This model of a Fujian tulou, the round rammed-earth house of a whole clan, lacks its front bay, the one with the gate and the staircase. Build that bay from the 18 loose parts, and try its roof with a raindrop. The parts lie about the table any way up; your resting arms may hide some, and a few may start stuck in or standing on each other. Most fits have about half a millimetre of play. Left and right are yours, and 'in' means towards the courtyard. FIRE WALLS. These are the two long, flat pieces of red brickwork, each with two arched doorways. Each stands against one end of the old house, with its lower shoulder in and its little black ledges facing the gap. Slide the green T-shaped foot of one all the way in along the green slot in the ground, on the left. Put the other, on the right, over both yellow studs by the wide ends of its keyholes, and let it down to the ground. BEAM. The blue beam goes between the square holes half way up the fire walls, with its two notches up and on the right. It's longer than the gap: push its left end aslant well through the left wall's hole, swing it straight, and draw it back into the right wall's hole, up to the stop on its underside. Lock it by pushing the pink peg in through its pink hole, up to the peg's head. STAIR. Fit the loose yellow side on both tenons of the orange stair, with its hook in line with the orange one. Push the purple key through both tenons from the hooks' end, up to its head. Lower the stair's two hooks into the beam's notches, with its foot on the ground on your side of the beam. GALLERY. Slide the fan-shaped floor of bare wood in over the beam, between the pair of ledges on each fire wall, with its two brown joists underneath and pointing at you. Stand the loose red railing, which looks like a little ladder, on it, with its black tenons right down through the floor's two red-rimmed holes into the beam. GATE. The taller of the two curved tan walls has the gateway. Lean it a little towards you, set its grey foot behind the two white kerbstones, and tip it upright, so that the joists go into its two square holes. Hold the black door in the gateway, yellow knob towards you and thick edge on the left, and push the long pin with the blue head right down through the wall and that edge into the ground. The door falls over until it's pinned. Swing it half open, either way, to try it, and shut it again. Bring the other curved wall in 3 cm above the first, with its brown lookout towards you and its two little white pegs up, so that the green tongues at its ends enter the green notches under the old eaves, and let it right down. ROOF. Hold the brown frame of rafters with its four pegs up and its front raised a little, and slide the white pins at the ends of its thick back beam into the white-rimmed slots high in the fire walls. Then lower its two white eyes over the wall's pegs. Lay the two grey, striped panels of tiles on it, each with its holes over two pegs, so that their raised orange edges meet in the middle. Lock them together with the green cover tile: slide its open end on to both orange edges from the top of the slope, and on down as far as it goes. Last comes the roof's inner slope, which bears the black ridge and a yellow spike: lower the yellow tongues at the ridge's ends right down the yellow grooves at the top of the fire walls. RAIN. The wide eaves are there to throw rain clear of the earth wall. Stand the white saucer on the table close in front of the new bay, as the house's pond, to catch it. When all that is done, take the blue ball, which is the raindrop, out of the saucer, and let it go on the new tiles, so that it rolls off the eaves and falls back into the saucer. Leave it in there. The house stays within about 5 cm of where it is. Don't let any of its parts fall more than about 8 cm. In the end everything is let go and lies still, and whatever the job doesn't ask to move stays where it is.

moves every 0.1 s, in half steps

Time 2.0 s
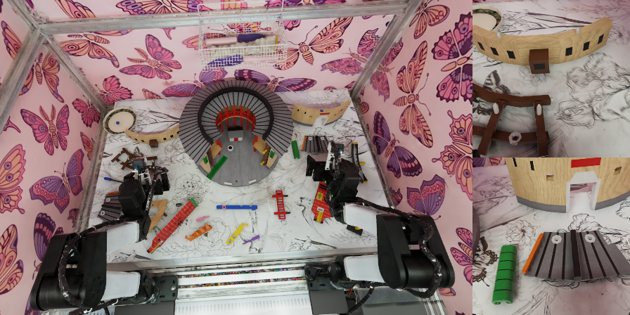C563 R574696350497544590600506501093 L419698339491541591600504508093

R500500494492500499460 L500502496492500499460
R502500488484500498460 L497504490485500499460
R502480490481500499460 L497486490482500497460
R502458494484498498476 L499462497485500499477
R500446496484498498485 L497444501485500499486
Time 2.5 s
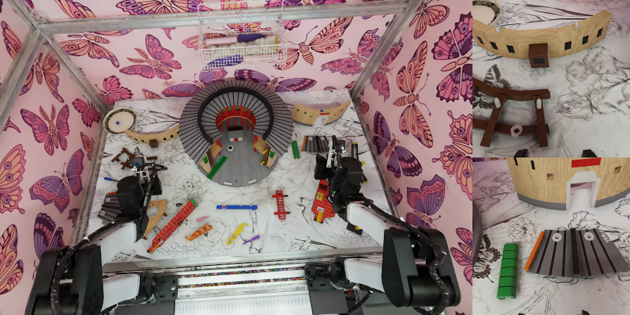C563 R574692349497549587600506501032 L420695338492547588600504507032

R501446492480498497500 L494446498484500498500
R502444490478498496500 L495448496480500497500
R502442488476496495500 L494448493478500496500
R502438488474496495500 L496440494478500496500
R503436486474496495500 L496436492478500496500
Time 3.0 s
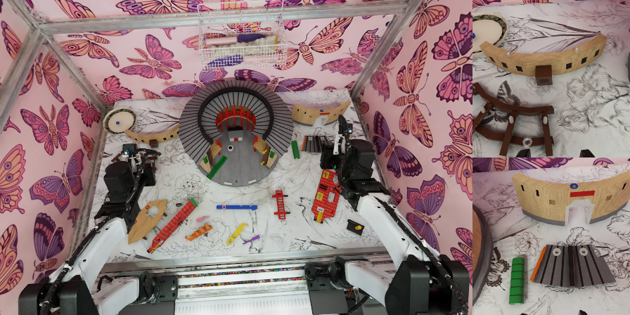C563 R574676351497556583600504502030 L419681340492553585600504507030

R501436485472496496500 L495432492476500495500
R499436485470496495500 L495432490474500495500
R499430491474496496500 L495430490473500492500
R501432498474494495500 L496430488473502492500
R499452502474494495500 L494432493475500493500
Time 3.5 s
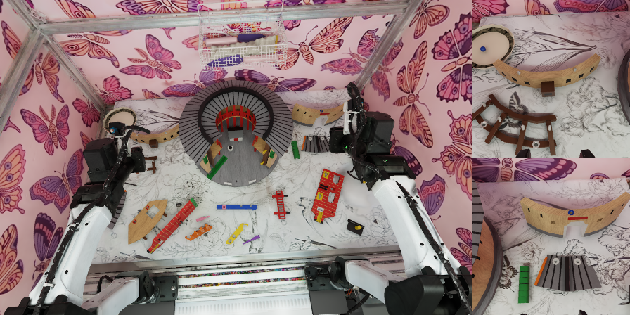C563 R574656354497562578600501503030 L417662342493559580600503507030

R499462502474494495500 L494440500475500493500
R496476499474494496500 L495452502474500495500
R496482499474494496500 L492458504475500493500
R496498494480494497500 L494474498479500494500
R495510490484496498500 L494488493481500495500
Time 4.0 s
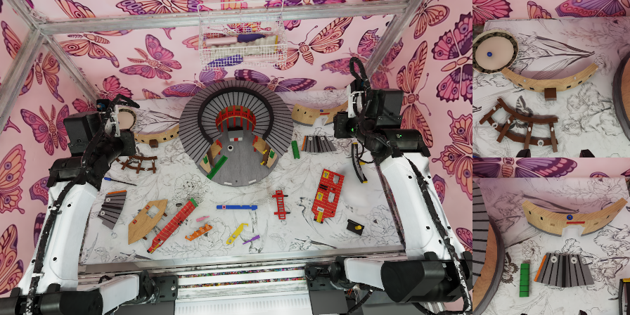C563 R574648356497570571600500505030 L416650346494567574600502507030

R497516486487498500500 L497498490482500496500
R496510492492498499500 L498496495484500496500
R499504497 L498494495489500496500
L498494493493500497500
L499496491
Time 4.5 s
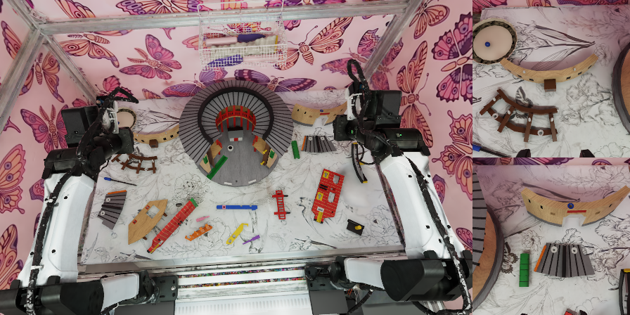C563 R574650355497573568600499505030 L415650346494572569600502506030

L500496496
L499492497
L498492499
L498492499
hold
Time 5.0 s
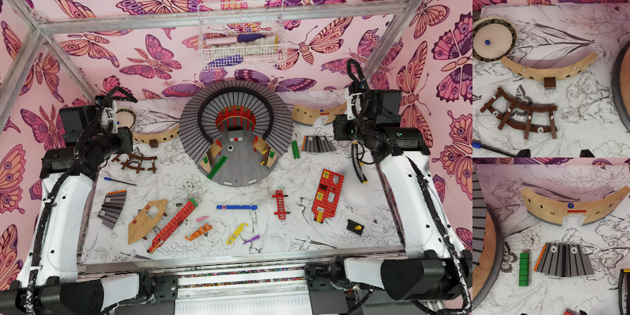C563 R574650355497573568600499506030 L415649346495572569600501506030

hold
hold
hold
hold
R500504470494500500500 L504504472494500498500
R501508441485500501500 L509508441485500499500
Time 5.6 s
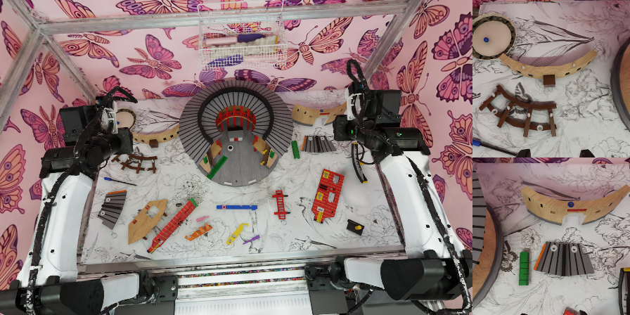C563 R574650354497574567600499506030 L415650344495574567600501506030

R502508437485502501500 L509508437485500499500
R500502419485502501500 L511502419485498499500
R501504406483502500500 L512504406484498498500
R502510398481502499500 L512510400479498499500
R505512391478504500500 L512512393479498499500
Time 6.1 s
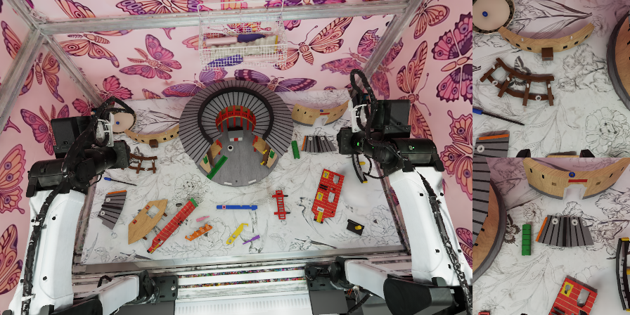C563 R574649341497579561600499506030 L417648331496578562600500507030

R505512389477504500500 L513516392477498500500
R506514387477504500500 L512518387477498500500
R504514386477504500500 L511514386477496500500
R505514384477504500500 L511514385477496500500
R505512391477506500500 L510514393477498500500
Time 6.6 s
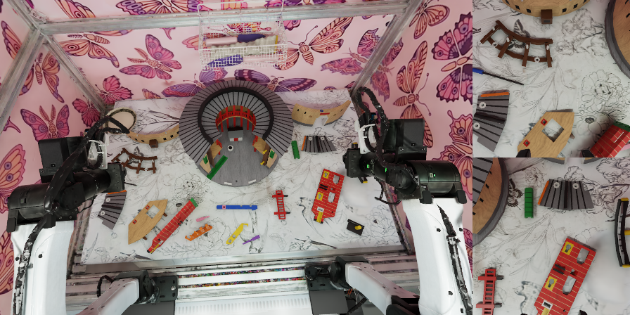C563 R575647322497584554600500506030 L418646313497584555600498509030

R505512401479506499500 L509512401480498501500
R504510414483506500500 L508512415482498502500
R506506427487506500500 L508508428487498501500
R507504443489506500500 L507508443489500502500
R506504451492504499500 L503506452490500503500
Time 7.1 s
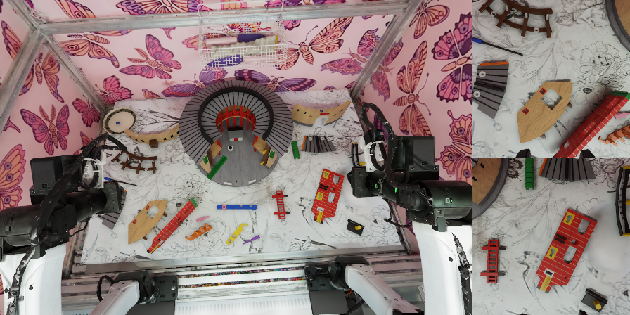C563 R575646310497587548600500505030 L420646301497587549600498510030

R505504459492504499500 L503506458492500504500
R503502463494504500500 L503502463
R504500465 L502500467
R504498467 L501500468
R504498467 L500500470
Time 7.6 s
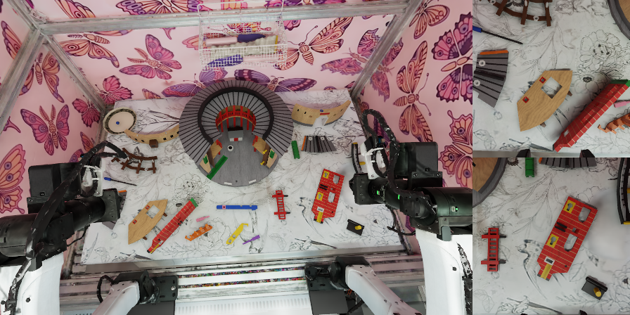C563 R575646305497589546600500505030 L420645296497588547600498510030

R505496470 L500500470
R505498476 L500500477
R504500482 L501502481
R506502485 L499502487
R505502487 L500502489
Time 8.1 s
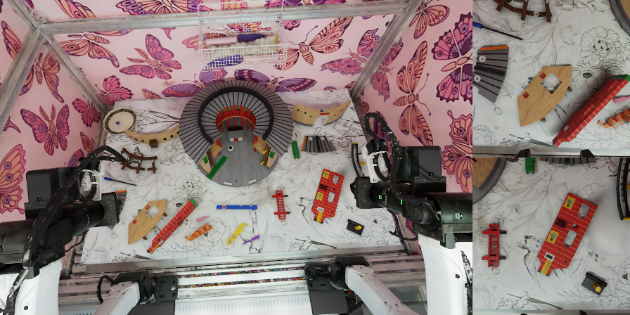C563 R575646303498589546600500505030 L421645294497588547600498510030

R504502489 L500502489
R504502489 L499502491
R504502491 L499502491
R503504493 L498504493
R503506497 L499504497
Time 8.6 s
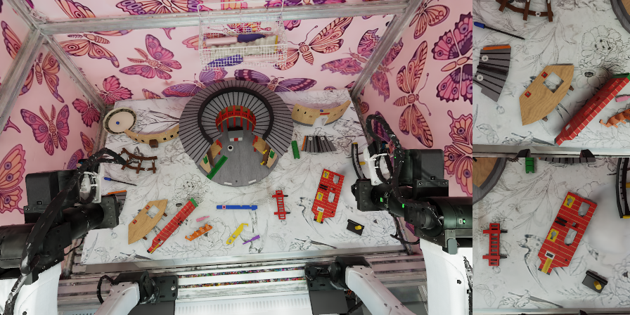C563 R575645302498588546600500504030 L421645293496588547600500510030

R503506499 L499506497
R502506501 L500506500
R500506500 L500506500
R500504500 L500504500
hold
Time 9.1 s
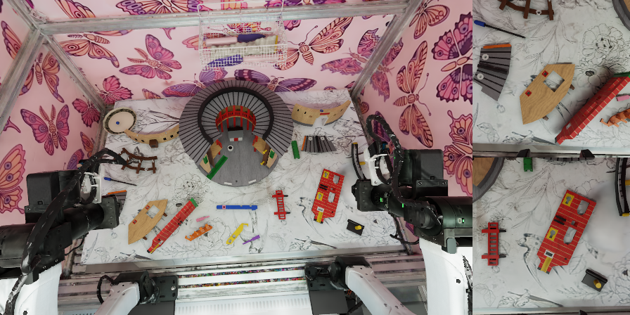C563 R575646301498589546600500504030 L421645292495588547600500510030

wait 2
R483502506506494502500 L516502508505506498500
R467502513515486506500 L532502516515514495500
R442502517522476508500 L555502523522524493500
R428496520530470511500 L569498526531528492500
R415496522534466513500 L581496530534534489500
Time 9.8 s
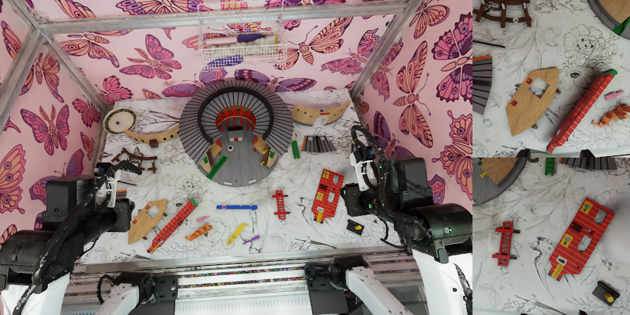C563 R567649301490586550599502517030 L429648293504585552600498495030

R411496522535464515500 L584498532537534488500
R408496523535464515500 L588496533537536486500
R405492524537462516500 L592494534537538486500
R404490524538462518500 L594490535537538486500
R404486522538462518500 L594488533538538484500
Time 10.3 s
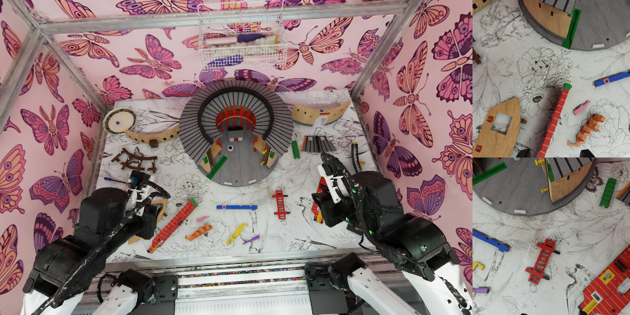C563 R550654301468576557589504545030 L446653295524575561594496467030

R405486520536462518500 L595486531538538484500
R409482519536464518500 L586484528535536485500
R431478519530474516500 L567476525530528488500
R443480515527478514500 L556480521526524488500
R449480511524478511500 L550484515522522491500
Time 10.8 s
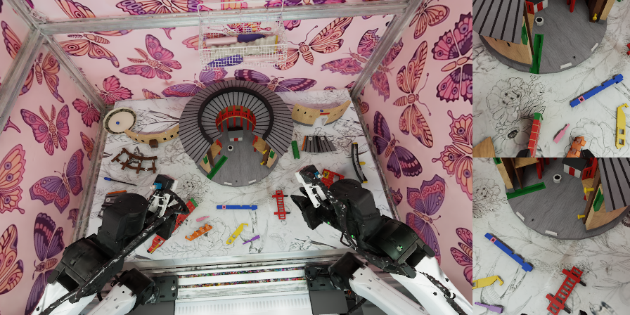C563 R537657302453567558580503561030 L459656297539566564586497450030

R453488506520478510500 L548490509518522492500
R460486504516482508500 L540488507515518493500
R464484504514484507500 L535484509515516493500
R467484503514484507500 L531486507514514492500
R467488503512486507500 L531488507514514492500
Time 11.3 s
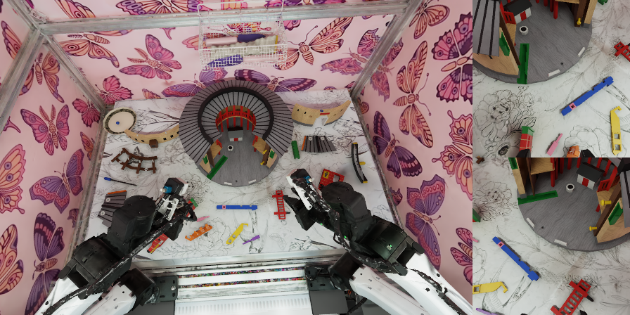C563 R532658302448563558575501566030 L464658297545563563582499442030

R470490501512486507500 L529490507511514493500
R468488501512484509500 L530488505511514493500
R471488502511486506500 L528486506511512493500
R474484501510488508500 L524486505508510495500
R478482502508490507500 L519486505508508495500
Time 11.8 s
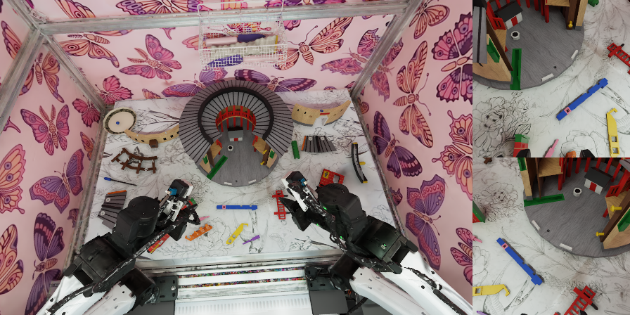C563 R530659302446562557572500569030 L467659297548562562579499439030

R482484502508492507500 L515484506508506495500
R482484502507492505500 L515484506508506495500
R485484501507492505500 L513484505507506494500
R485484501507492505500 L513484505507506494500
R487484501507494505500 L509488504506504496500
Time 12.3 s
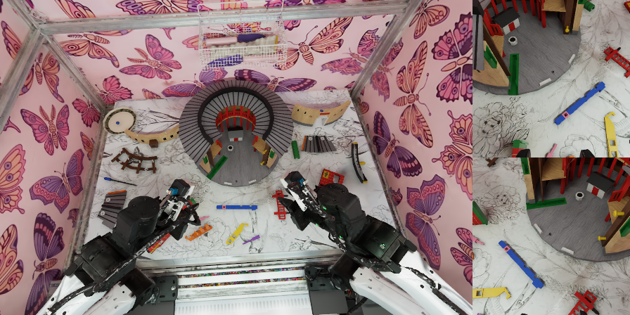C563 R528658302444560557571499571030 L468658298551560562578499437030

R489488500505494504500 L507492503
R494492500 L504496501
R498496499
hold
hold
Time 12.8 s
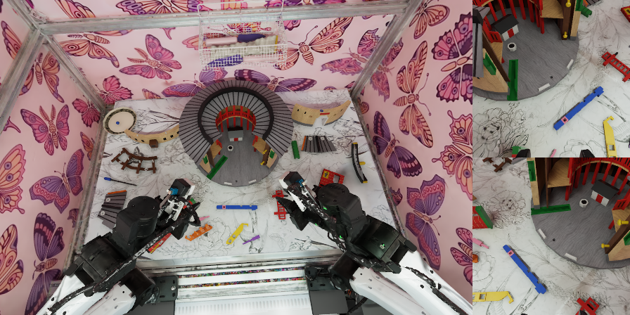C563 R527657302441558556569499573030 L469657298552558563577500437030

hold
L483526487491504507500
L470550478484508513500
L471548476484508513500
L461558473482508515506
L456562469481510516506
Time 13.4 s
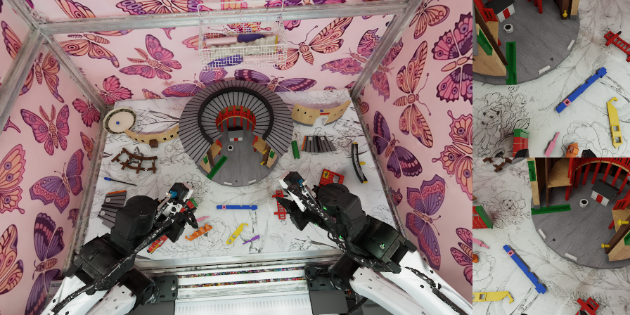C563 R527657302441558556569499573030 L464664296550565558576500435034

L449568470480508518500
L449572466478508519500
L447574465478508519500
L446574467478506519500
L447570470478504518500
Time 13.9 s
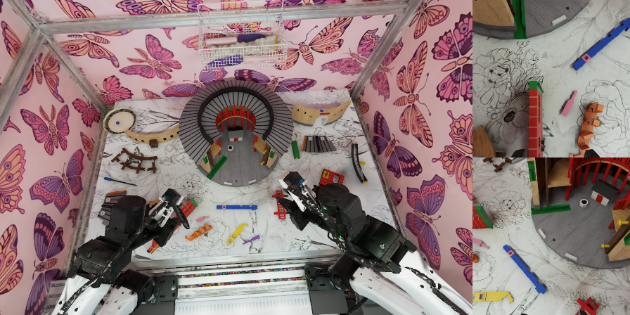C563 R527657302441558556569499573030 L453677293541576550576502435036

L455560472480504514500
L460552476481502512500
L470540478484502509500
L476534478485502507500
L480532480485502505500
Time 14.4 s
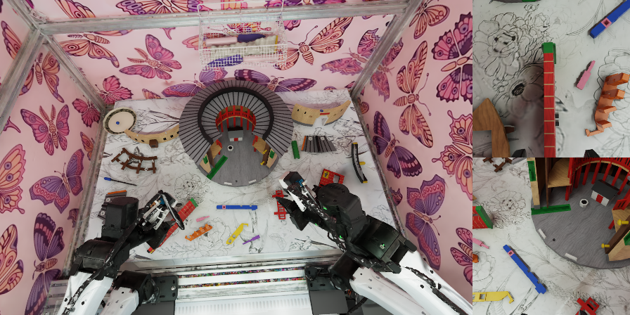C563 R527657302441558556569499573030 L445685292535582546577503436036

L482530480486500503500
L485526482486500503500
L488524481487500501500
L490522481487500501500
L488522481487500501500
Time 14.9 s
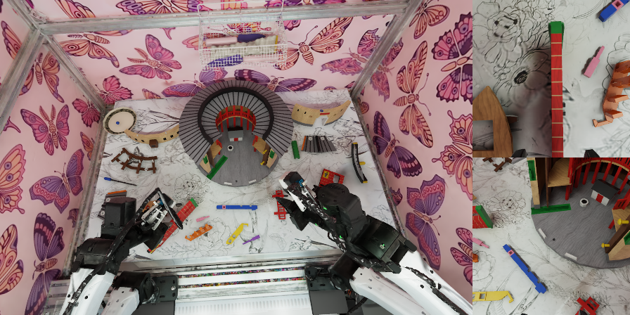C563 R527657302441559556569499573030 L442688291532584543577503436036

L490520481487500501500
L492516482489500500500
L496512482490500498500
L500510483490500498500
L500508483490500498500
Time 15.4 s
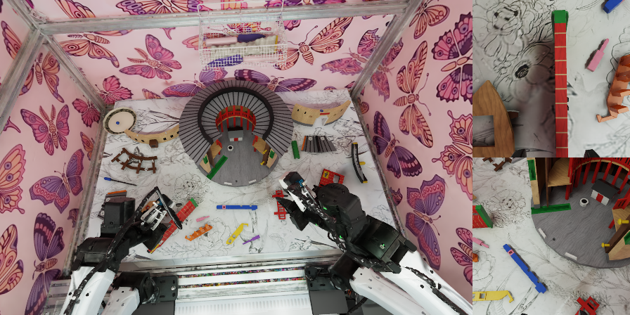C563 R527657302441559556569499573030 L441690291531585542577503436036

L501508485490498498500
L501506485493498497500
L500506487493498497500
L502504490494500498500
L500504494
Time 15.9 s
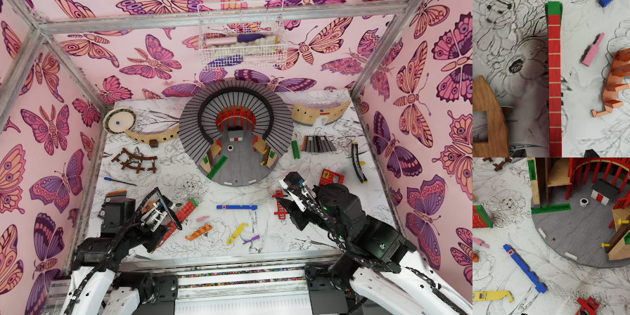C563 R527657302441559556569499573030 L441691289532586539577501436036

hold
hold
hold
hold
L503506510503498499500
L507512520506498500500
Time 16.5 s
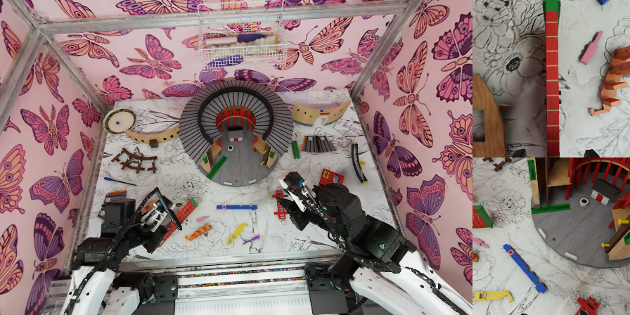C563 R527657302441559556569499573030 L441691288532587538577500436036

L512520526506498500500
L512522530508498501500
L510522529508498501500
L508520529508498501500
L507518526507498503500
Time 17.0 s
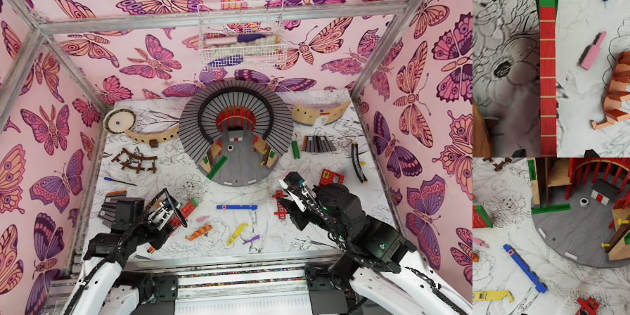C563 R527657302441559556569499573030 L444698290533587536577497436036

L508514524507498503500
L505512521507498503500
L503510520506498502500
L502508518506498502500
L503504516505498504500
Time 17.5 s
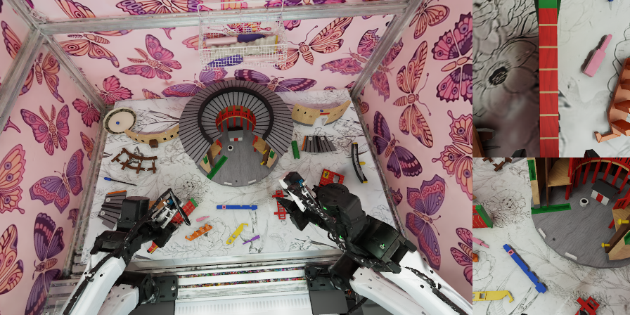C563 R527657302441559556569499573030 L445701292533587536577497436036

L501502513505500504500
L500502511505498504500
L498502510505498504500
L499500508505498504500
L498498510505498504500
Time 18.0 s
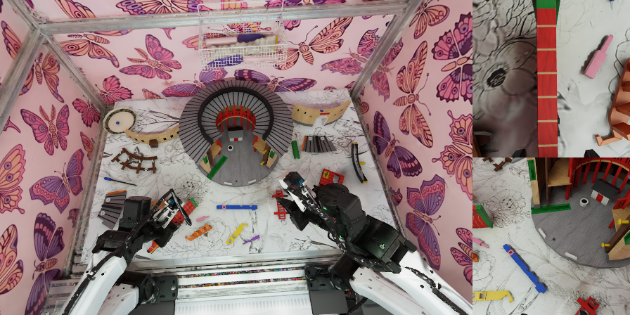C563 R527657302441559556569499573030 L445702292533587536577497436036

L498496510506500502500
L498496510506500502500
L499498508
L497498507505500504464
L498498506503500503464
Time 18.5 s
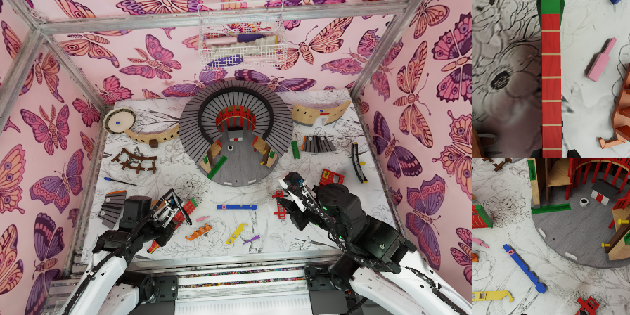C563 R527657302441559556569499573030 L445702293532587537577499436013

L499498504501500503486
L500500500500500500491
L500500500500500500491
L500500500500500500491
L499490497
L500482494497500501491
L500464496
L501448498
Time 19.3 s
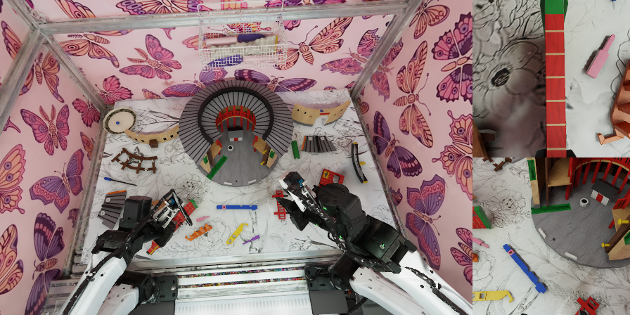C563 R527657302441559556569499573030 L445701292531588536577499436010

L500432506503498499491
L501424509505498498491
L500444504
L502466501
L501484496
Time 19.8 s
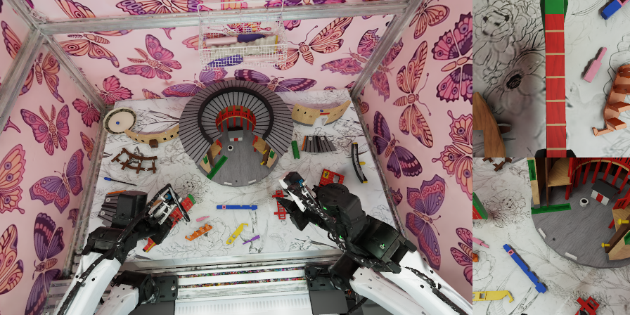C563 R527657302441559556569499573030 L445692293531588537577500436010

L503486499
L503484503
L502482505
L502482507
L502484507
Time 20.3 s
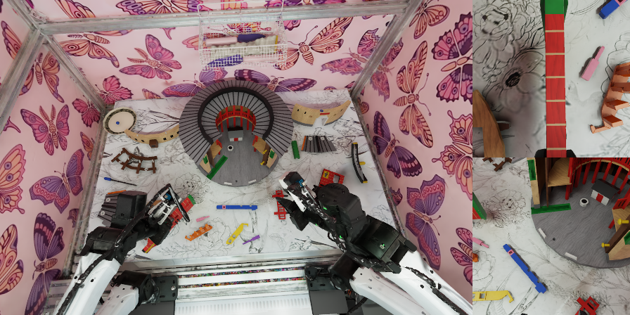C563 R527657302441559556569499573030 L445691293531587537577500436010

L502492505
hold
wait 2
R496500505513498494500 L518490504489496496491
R494502511526496488500 L534482506478490492491
R486510510534490483500 L556472515469490491491
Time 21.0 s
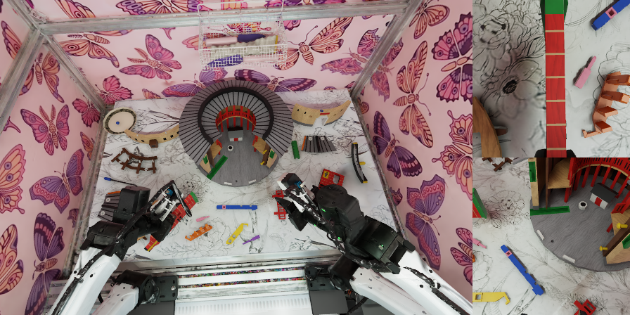C563 R526658302442558558567493574030 L449688295533588534578495437010

R481522510537488480500 L566472518467488492491
R484516509532490482500 L555480512471488493491
R482512508533490485540 L556486510472488496491
R480512507533490485540 L562492506470488500491
R480518503534490483540 L570494507470492501491
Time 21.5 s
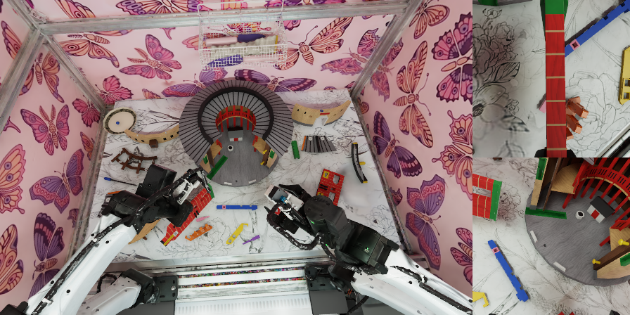C563 R522663301443554562558473577073 L463682300536591519579482441010

R480520503534488483523 L573496506471492502491
R479518505537488482514 L571500503471490504491
R481516506534490483500 L566504499473492505491
R477518504537488482500 L569510498476494506491
R475520504539486482500 L570514494478498509491
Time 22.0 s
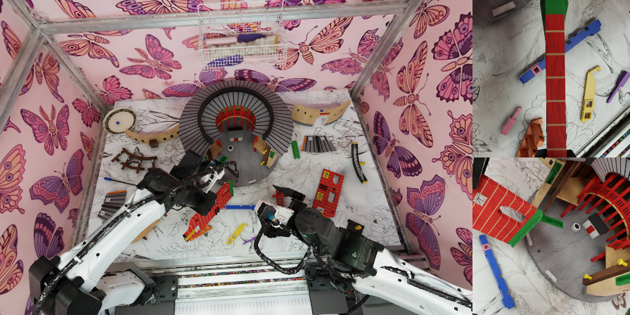C563 R518667300442548566545452575091 L480680302535593508579475445010

R480518503532490484500 L555514491482498508491
R476518502534488483500 L554518488482498508491
R472516500540486483500 L554520486482498508491
R469524497544482478500 L538518489485498507491
R467526496547482477500 L519518490489498507491
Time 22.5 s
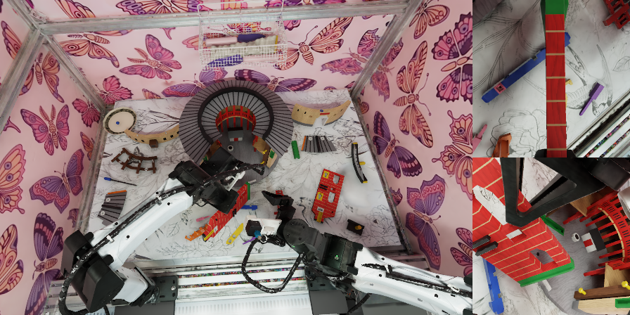C563 R513675298441544568527432568091 L493681302533594500579472445010

R467520498548482480500 L497514490492496505491
R467518498548482482500 L492510493493498506491
R473516498540486485500 L491510495493498506491
R479510499532488489500 L491510495496498505491
R485506499524492492500 L493512495496500505491
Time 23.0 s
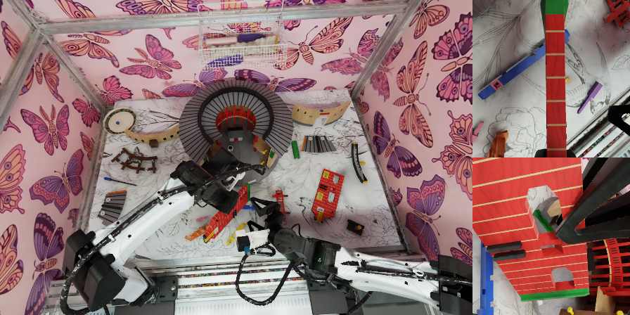C563 R507683297439539569508416554091 L493682301533595499580472447010

R490506498519494494500 L495512496
R493510497515494495500 L494510498
R497514497513496494500 L494508498
R497516497511496493500 L496504499
R497516497511496493500
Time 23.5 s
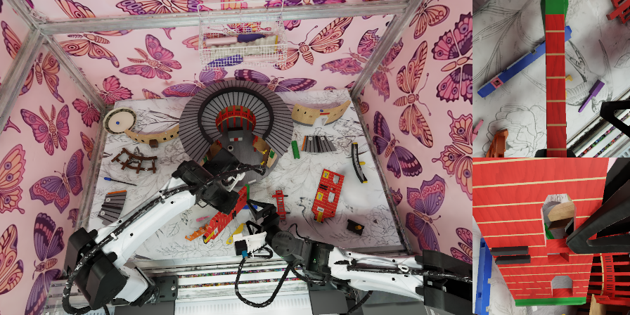C563 R505685296438536569502412548091 L492683301531595498580472447010

R497518497509496493500
R500512496508498495500
R501506496505498498500
R503502497
R504504500
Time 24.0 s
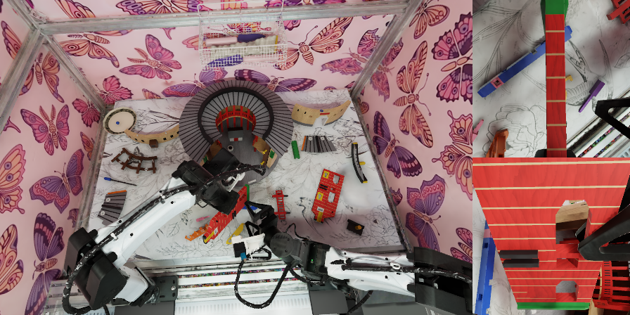C563 R504686296438536569499411545091 L492683301531595498580472447010

R504506500
R504506500
R504506500
R503502499
R502502501
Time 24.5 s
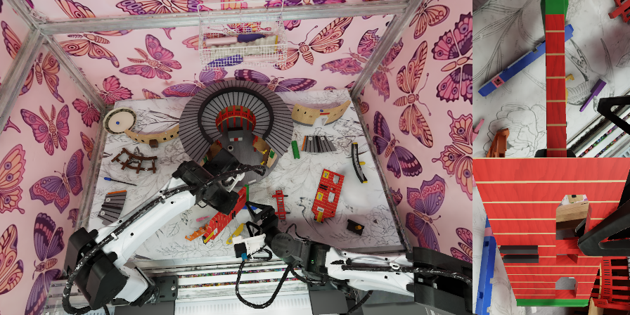C563 R505687296437535570499410544091 L492683301531595498581473447010

hold
hold
R495502509502500501500
R489500517503500503500
R485504522
